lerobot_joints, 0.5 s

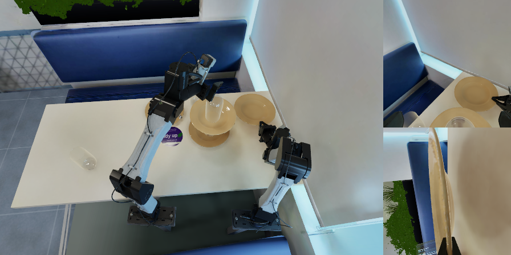R joints -17 115 39 59 -25 83, 465 -299 78, 95 15 -27, -27 -4 -96, 3. L joints -23 92 107 -30 19 10, 419 -2 457, 72 -65 -24, -68 -72 -9, 92. Camera -117 46 1003, 51 2 -86, 4 -100 0
{"right_j1.pos": -17.2, "right_j2.pos": 114.7, "right_j3.pos": 38.8, "right_j4.pos": 58.7, "right_j5.pos": -25.2, "right_j6.pos": 82.8, "right_grip.pos": 3, "left_j1.pos": -22.7, "left_j2.pos": 92.2, "left_j3.pos": 107.5, "left_j4.pos": -30.1, "left_j5.pos": 19.0, "left_j6.pos": 10.2, "left_grip.pos": 100}

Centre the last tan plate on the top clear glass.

{"right_j1.pos": -17.2, "right_j2.pos": 111.7, "right_j3.pos": 37.5, "right_j4.pos": 59.2, "right_j5.pos": -26.7, "right_j6.pos": 84.1, "right_grip.pos": 0, "left_j1.pos": -22.7, "left_j2.pos": 92.2, "left_j3.pos": 107.5, "left_j4.pos": -30.1, "left_j5.pos": 19.0, "left_j6.pos": 10.2, "left_grip.pos": 100}
